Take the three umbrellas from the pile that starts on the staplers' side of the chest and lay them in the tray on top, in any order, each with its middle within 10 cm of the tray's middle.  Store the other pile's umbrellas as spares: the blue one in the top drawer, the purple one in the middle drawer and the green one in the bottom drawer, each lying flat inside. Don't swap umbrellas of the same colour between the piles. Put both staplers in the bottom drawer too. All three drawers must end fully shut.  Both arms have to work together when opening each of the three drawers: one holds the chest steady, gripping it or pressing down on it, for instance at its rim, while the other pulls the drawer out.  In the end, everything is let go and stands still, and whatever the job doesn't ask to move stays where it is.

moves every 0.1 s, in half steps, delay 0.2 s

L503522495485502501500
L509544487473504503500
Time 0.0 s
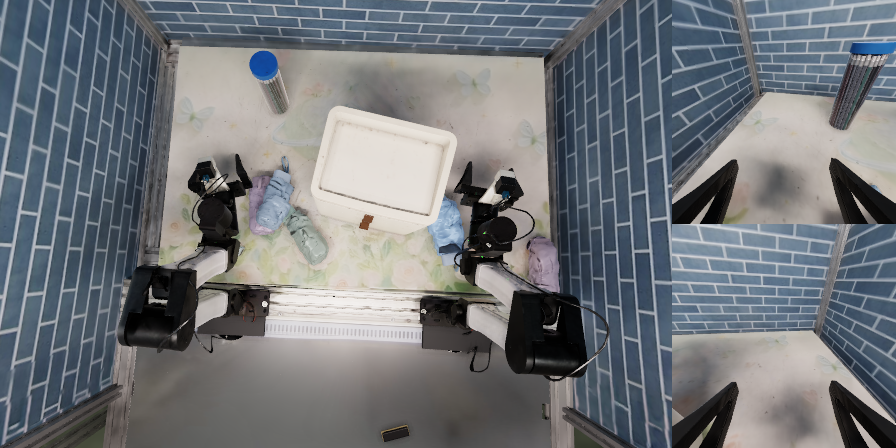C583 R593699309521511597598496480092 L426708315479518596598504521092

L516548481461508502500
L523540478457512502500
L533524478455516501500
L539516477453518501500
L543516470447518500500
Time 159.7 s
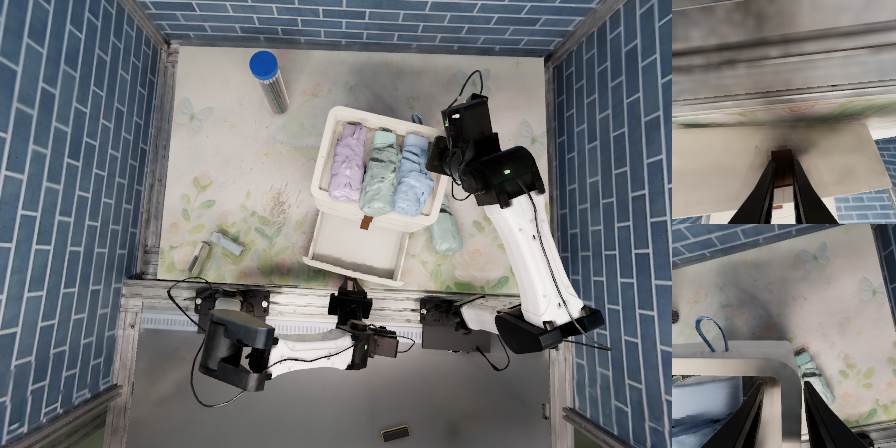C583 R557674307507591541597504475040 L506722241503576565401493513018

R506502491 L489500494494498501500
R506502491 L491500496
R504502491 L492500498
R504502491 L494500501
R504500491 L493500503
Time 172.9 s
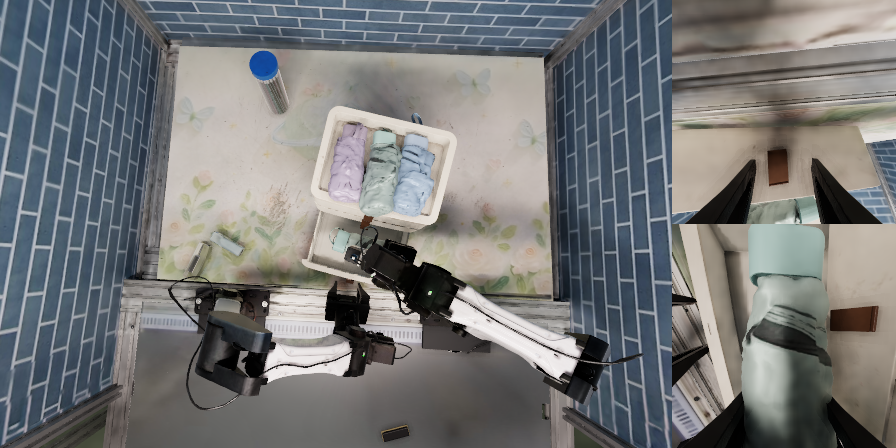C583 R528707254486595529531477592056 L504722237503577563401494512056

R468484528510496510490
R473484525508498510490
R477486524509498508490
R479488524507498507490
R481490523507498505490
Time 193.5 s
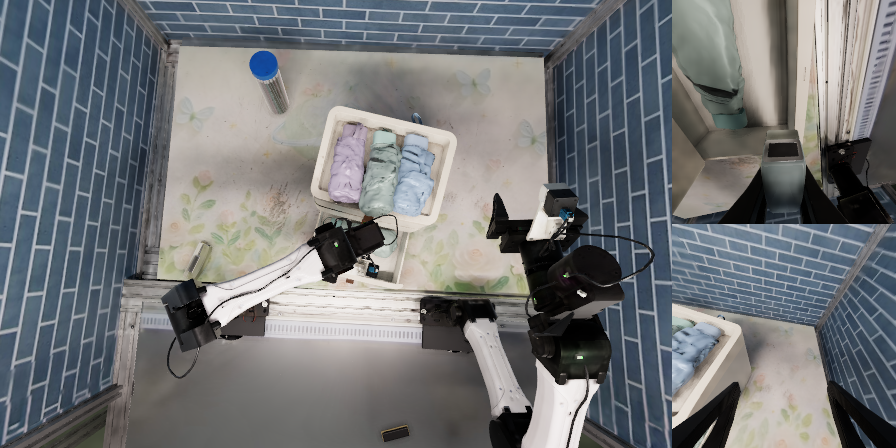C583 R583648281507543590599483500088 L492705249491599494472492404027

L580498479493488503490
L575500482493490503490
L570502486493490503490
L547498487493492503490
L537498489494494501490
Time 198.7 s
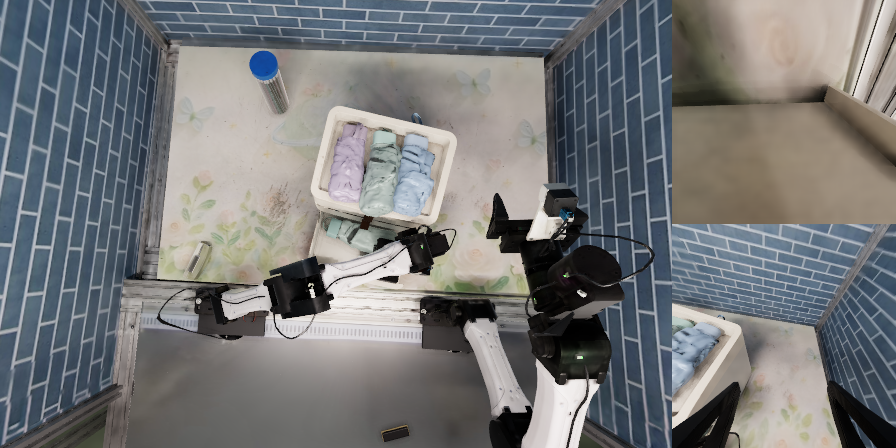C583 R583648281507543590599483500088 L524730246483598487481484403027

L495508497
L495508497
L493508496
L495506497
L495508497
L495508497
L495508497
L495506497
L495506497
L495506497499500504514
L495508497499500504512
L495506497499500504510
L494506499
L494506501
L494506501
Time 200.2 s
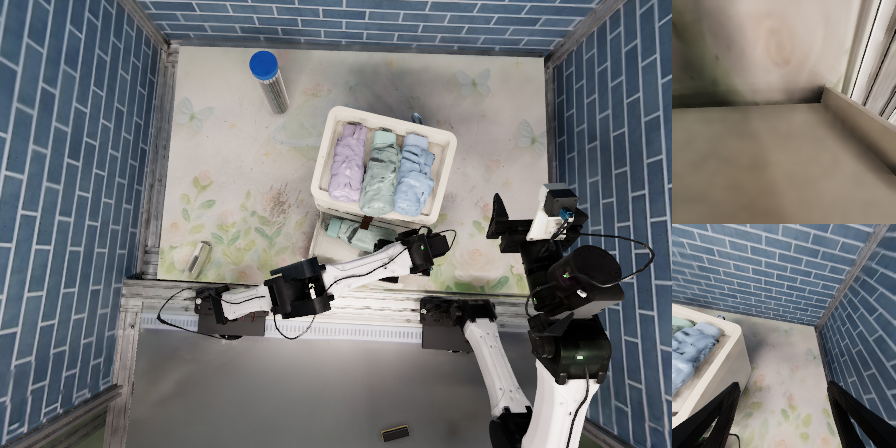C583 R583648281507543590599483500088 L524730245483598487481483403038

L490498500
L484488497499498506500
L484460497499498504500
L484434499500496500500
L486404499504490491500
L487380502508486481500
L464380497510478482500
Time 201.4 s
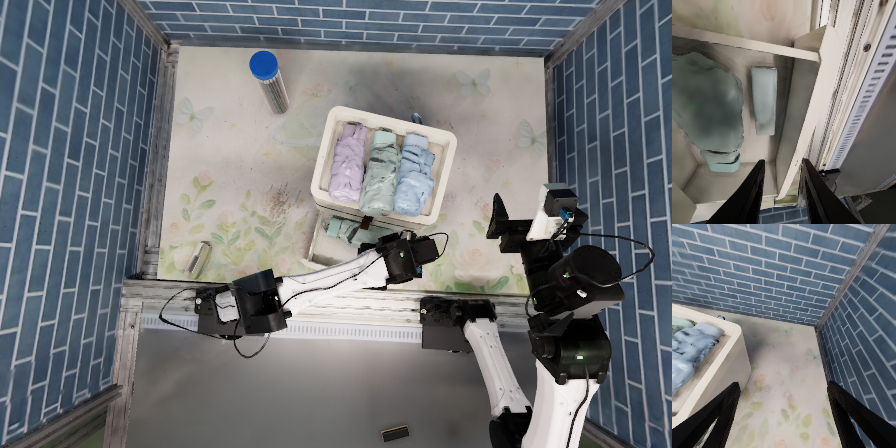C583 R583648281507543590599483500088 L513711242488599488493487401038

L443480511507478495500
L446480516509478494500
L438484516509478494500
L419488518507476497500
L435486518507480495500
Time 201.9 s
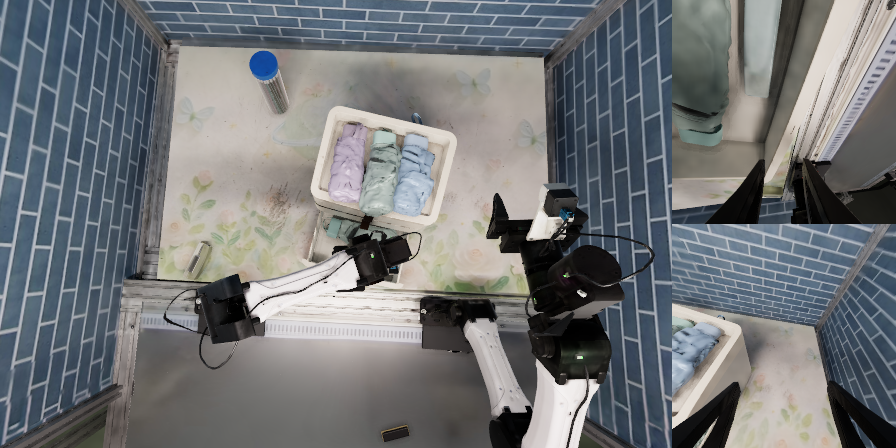C583 R583648281507543590599483500088 L498710241485598487506488401038

L438484522507480493508
L434488524507480495508
L419488527507478497505
L436488524507482497500
L436488524507484497505
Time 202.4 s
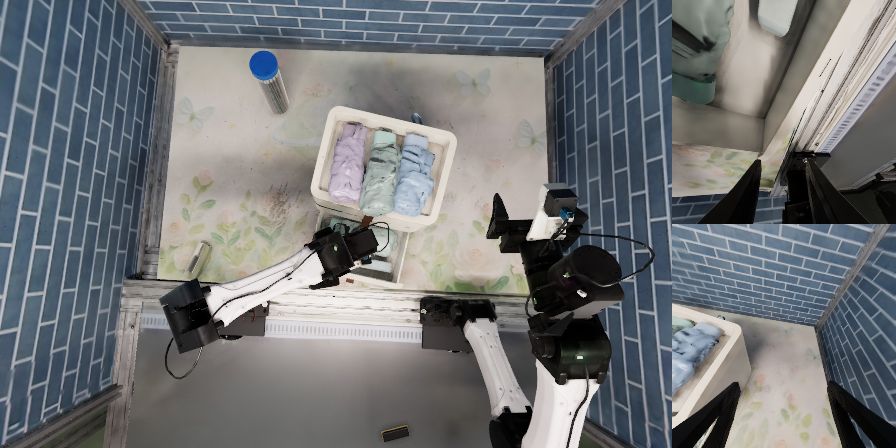C583 R583648281507543590599483500088 L485709243486598486519488402045

L428488522504482499505
L411488525504478499500
L431488521506486499500
L427490516506488501505
L424494515504488501505
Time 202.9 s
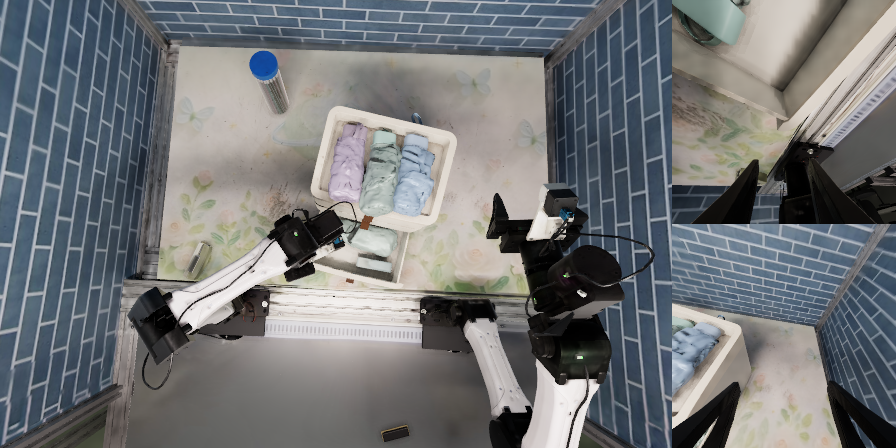C583 R583648281507543590599483500088 L470707248490598485536490407050

L407496516504482503500
L428494512504488501500
L429496506504490503506
L422502505504488503506
L405504505504482503500
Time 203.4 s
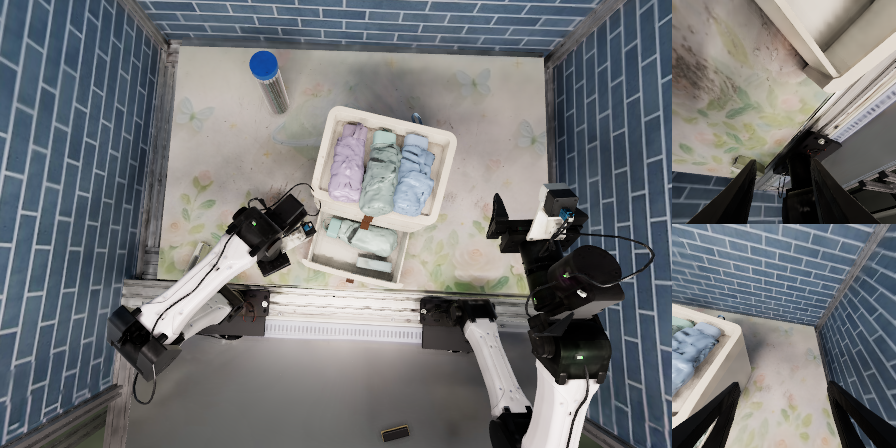C583 R583648281507543590599483500088 L457707250492599485547490412057

L428500504505488503500
L430500502505490503505
L426504503505488505505
L409506504505480505500
L405504507505478505500
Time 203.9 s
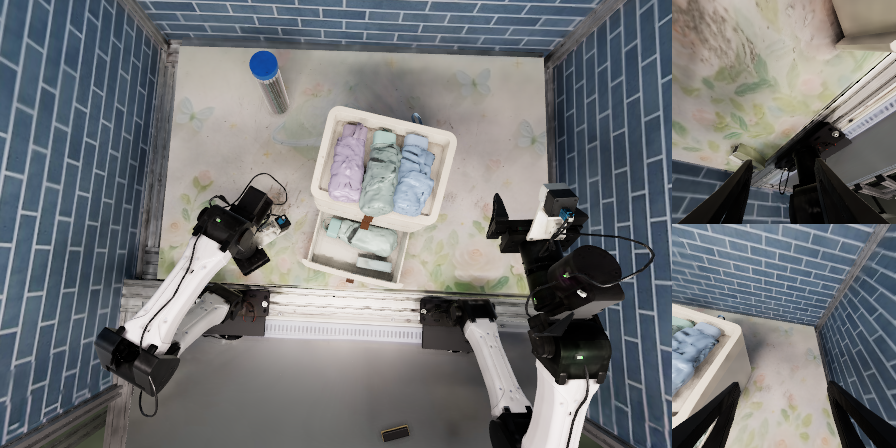C583 R583648281507543590599483500088 L443708252494599485560491421065

L406502510507480505500
L410500511507480505500
L410502511509480506506
L412502511509482506506
L420502511509484506500
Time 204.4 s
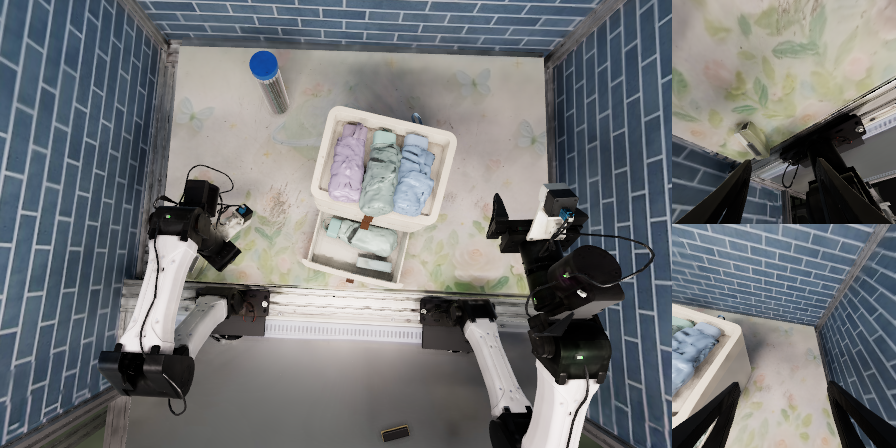C583 R583648281507543590599483500088 L426709253496599485577494437067

L435502509509490506500
L447506508507492505500
L454506505507492505500
L461508502505492505500
L465508501503494505500
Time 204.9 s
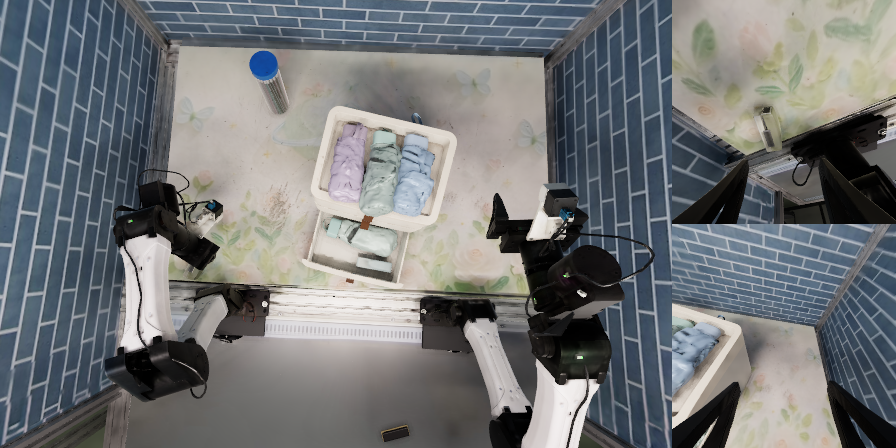C583 R583648281507543590599483500088 L414710254497599487586496449070

L471508500503496505500
L474508499501496504500
L478506498
L481508494501496504500
L484512491500496502500
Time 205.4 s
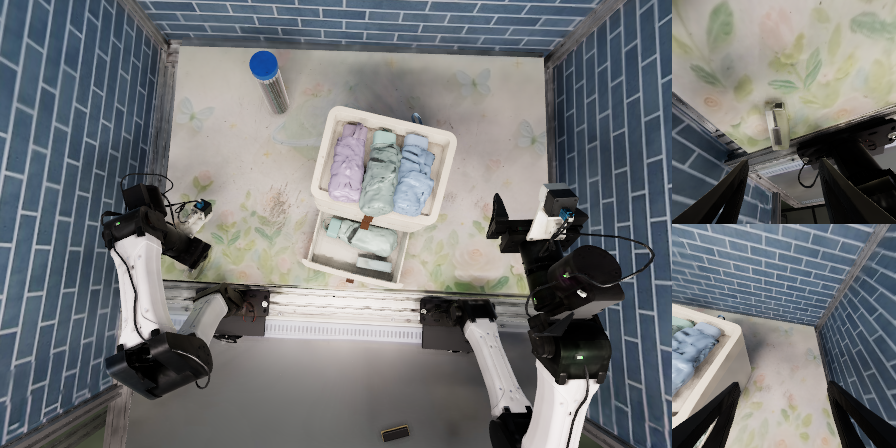C583 R583648281507543590599483500088 L410711254497599488588497453070

L487510491
L489506496
L492504498
L492502498
L492502498
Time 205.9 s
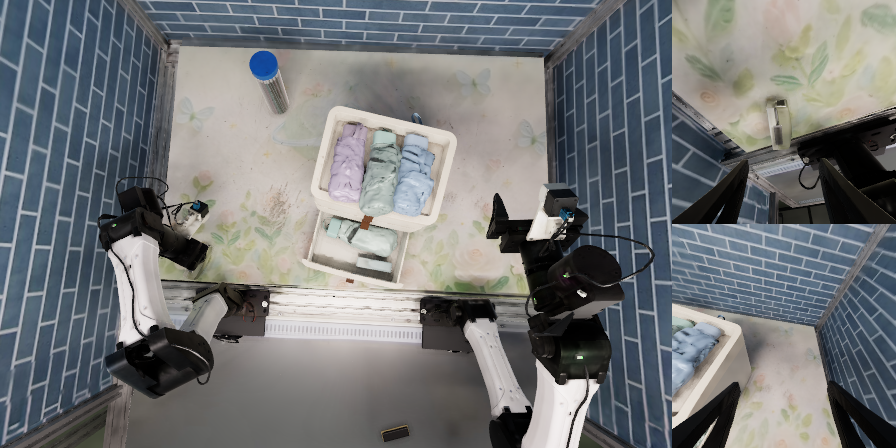C583 R583648281507543590599483500088 L409712253498599487589496455070

L492502498
L492502498
L492502498
L492502498
L494502499
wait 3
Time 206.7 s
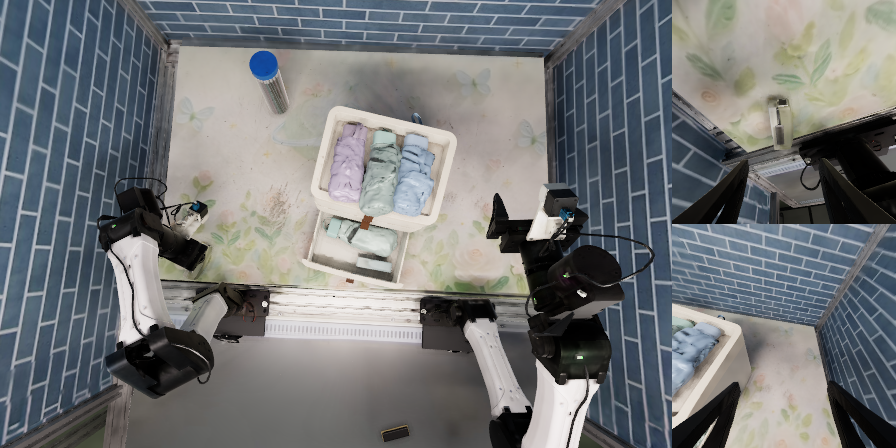C583 R583648281507543590599483500088 L408712253497599487589497455070

hold
L494510509505498505500
L488520518509498506500
L488542520509500506500
L488560520509500506500
L491568515505500505500
L491564513
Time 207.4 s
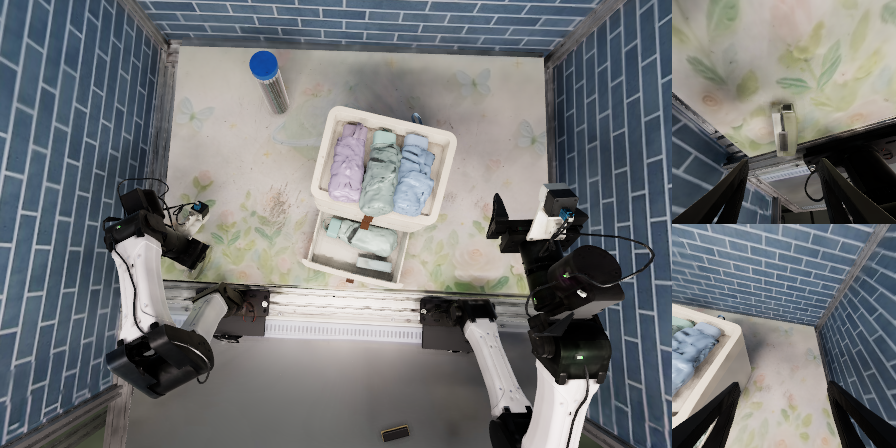C583 R583648281507543590599483500088 L407718253495599489589500455070

L491552515505500505500
L491532516505500503500
L493524513
L496522507502500500500
L500524498
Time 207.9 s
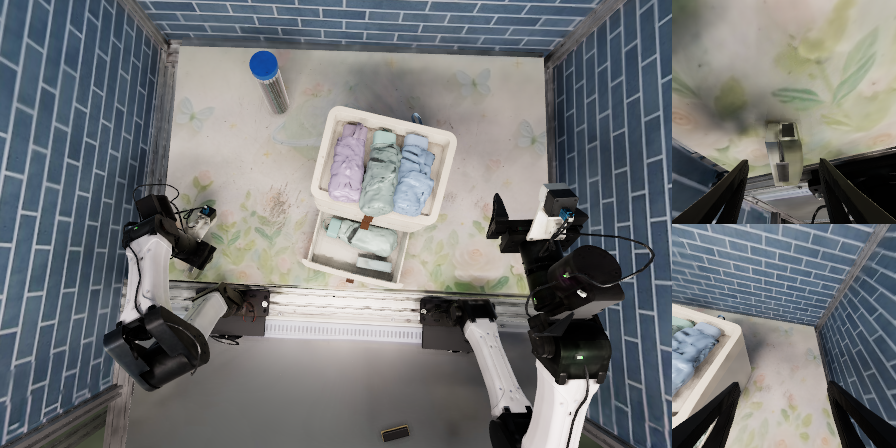C583 R583648281507543590599483500088 L407728254494599489589501455070

L501522496
L500518498498500500500
L500512502
L500512498496500499500
L503514495
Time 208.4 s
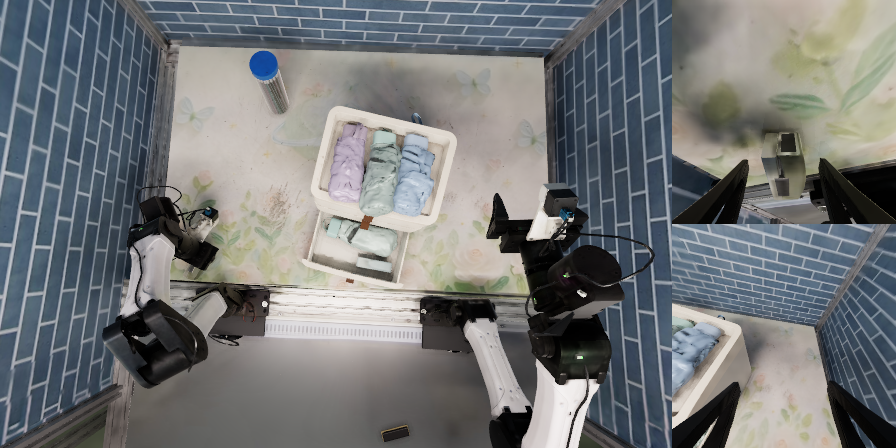C583 R583648281507543590599483500088 L407731253494599488589500455070

L504512493496498497500
L503508495
L502504498
hold
hold
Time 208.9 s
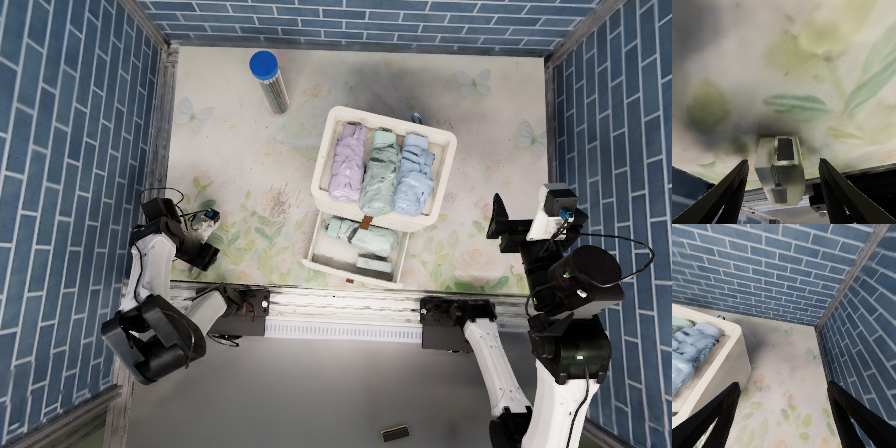C583 R583648281507543590599483500088 L407733252495599487589499455070

hold
L502502500498500498460
L502502500498500498460
L502502500498500500460
L502500500500500500467
L502500500500500500469
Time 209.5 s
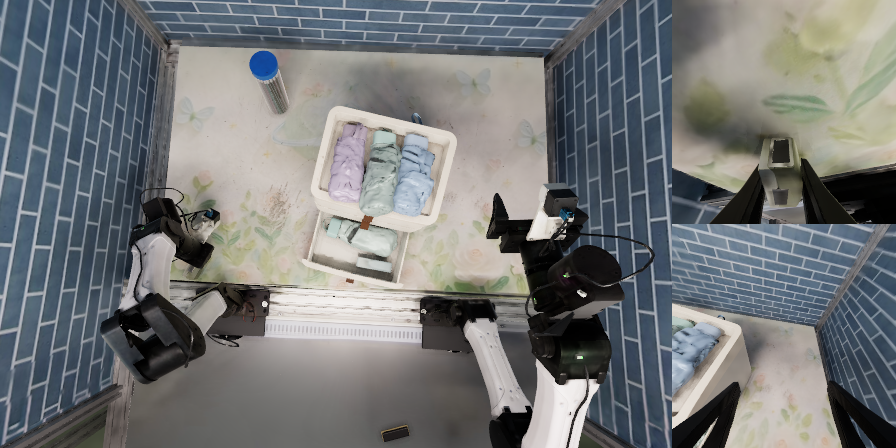C583 R583648281507543590599483500088 L407733252495599486589498455032

L502500500500500500469
L502500500500500498469
L508490491495500497490
L512480482491498494490
L524454484491500494490
L530430492491502494490
L550416514498512498490
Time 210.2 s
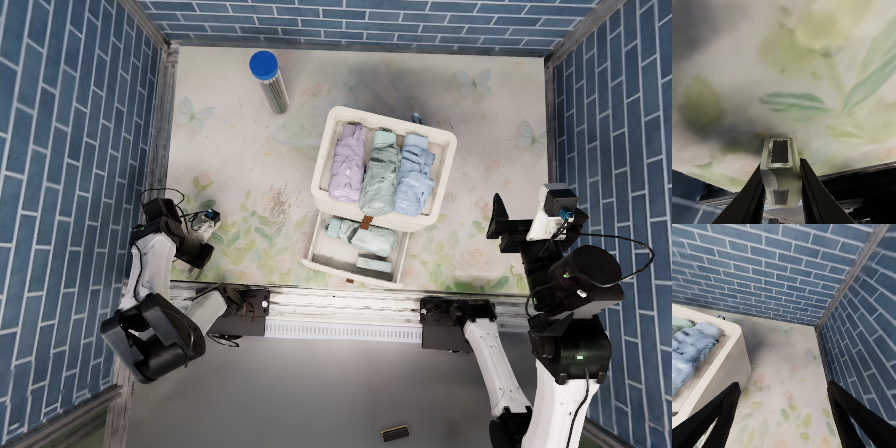C583 R583648281507543590599483500088 L408732249497598483589495455032

L571416524502522498490
L589434512501530496490
L592448498497530495490
L573462492497520495490
L571462492498520498490
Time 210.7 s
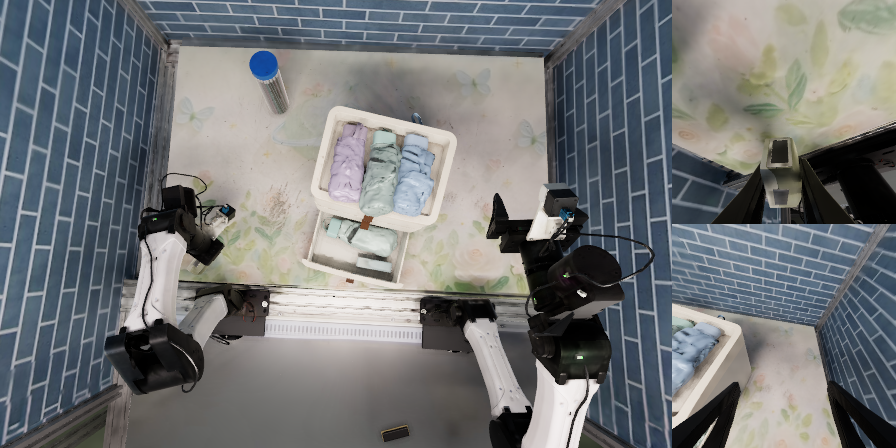C583 R583648281507543590599483500088 L420721254493599486578496437032

L575460495500524498490
L566462497502522498490
L570462496503522496490
L573462494503522496490
L568464495502522498490
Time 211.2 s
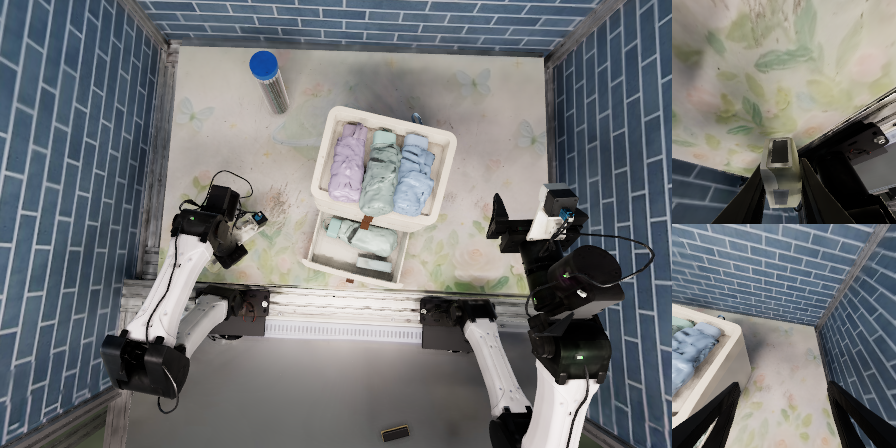C583 R583648281507543590599483500088 L434717253491599487562495422032

L572462496501524496490
L574464497500524498490
L574464498500524498490
L580464496501526496490
L580464496501526496490
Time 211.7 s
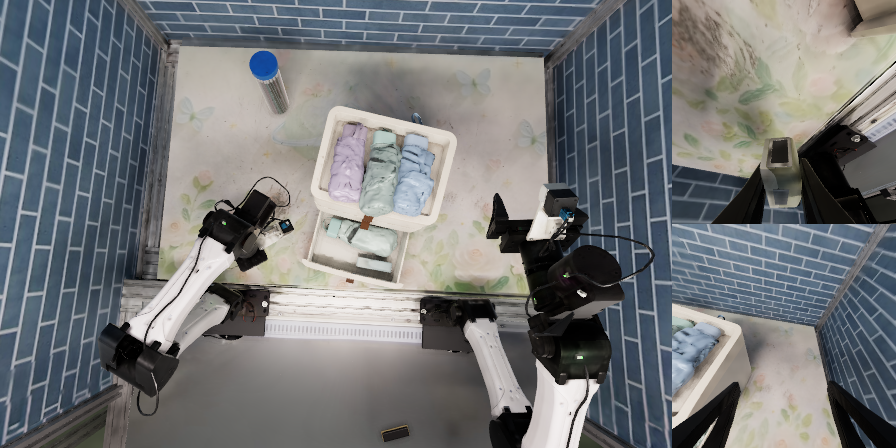C583 R583648281507543590599483500088 L448712253489599491541496409032

L578466495502526498490
L583468492502528498490
L586470491502528498490
L581472492502526498490
L583474492502528498490
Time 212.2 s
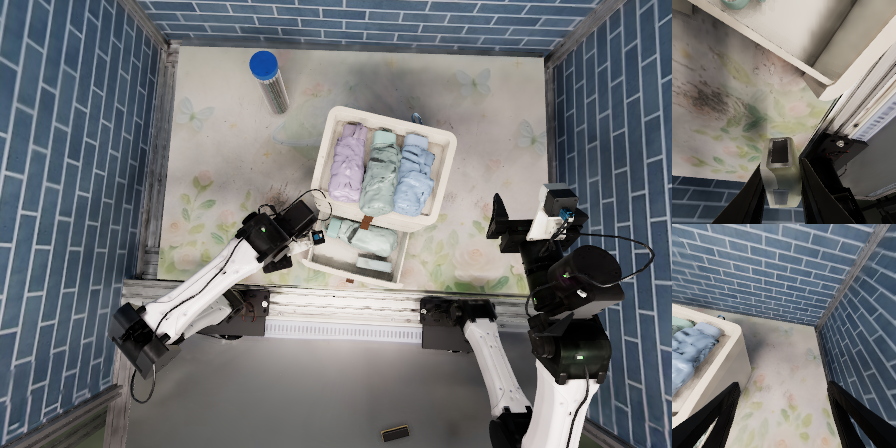C583 R583648281507543590599483500088 L462708253489599495522497402032

L583478492502530498490
L581480494502530500490
L582486496502532500490
L582490500502532500490
L580494500502532500490
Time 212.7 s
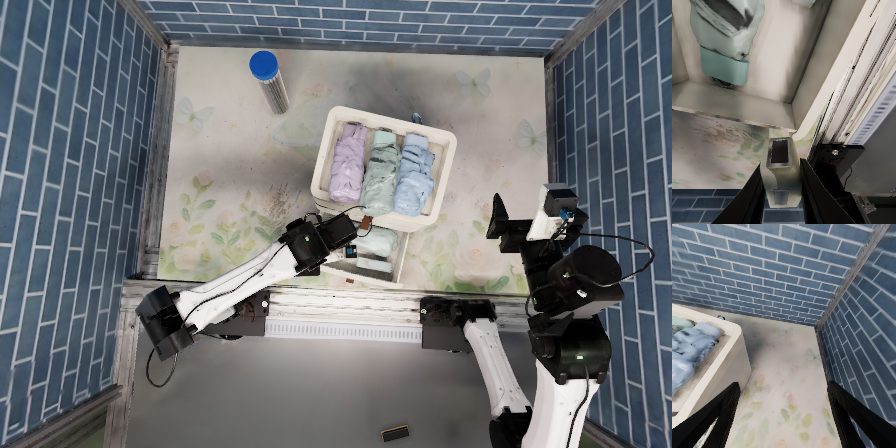C583 R583648281507543590599483500088 L481707252489599498499498400032

L563492500502526498490
L552494504502522498490
L544494507502518498490
L543496509502516498490
L538498506502514498490
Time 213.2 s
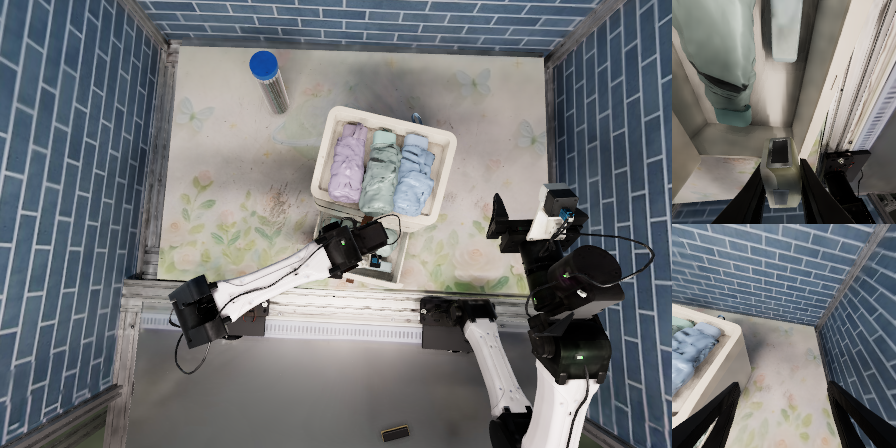C583 R583648281507543590599483500088 L492708252488599499485497401032

L534496505502512498490
L530494504502510498490
L529492506503508496490
L527492506503508496490
L527494506502508498490
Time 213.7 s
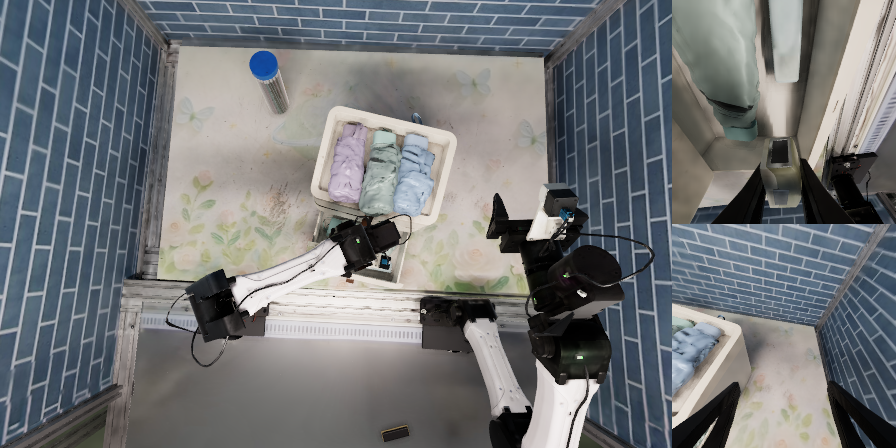C583 R583648281507543590599483500088 L497710253488599499478496402032

L525494505502506498490
L520492504502506498490
L512490500
L512488500
L510488500
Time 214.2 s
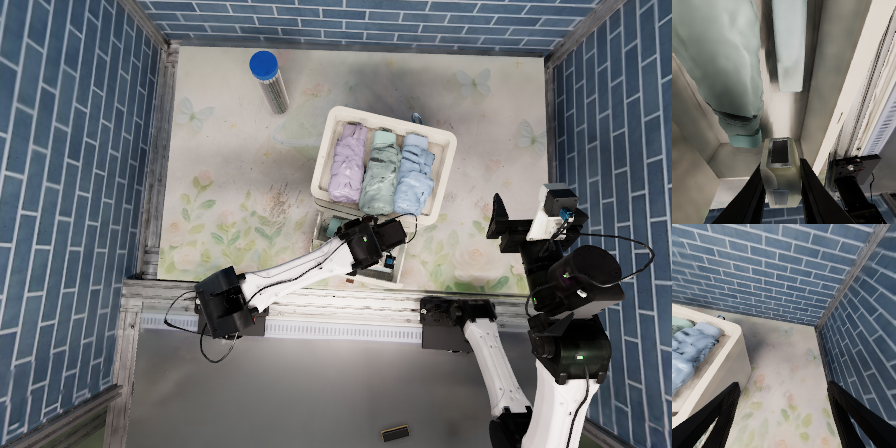C583 R583648281507543590599483500088 L499711254487599499476496403032

L510488500
L510488502
L510488502
L512488502
L512488502
L512488502
L512488502
L510488502
L508490500
L502494498
L500496498
